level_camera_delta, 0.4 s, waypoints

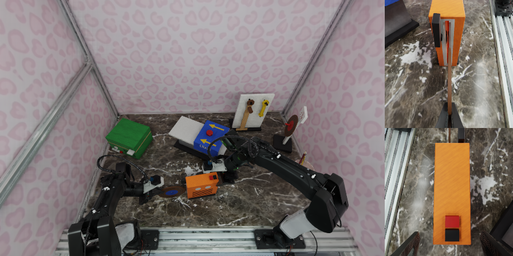R 105 723 325, -50 86 -9, -19 0 98, 75. L -136 784 280, 80 58 14, 18 -1 -98, 4. Camera 887, 0 77 64, 100 0 0

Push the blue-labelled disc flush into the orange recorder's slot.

R493512500501500500494 L500500500500500500496
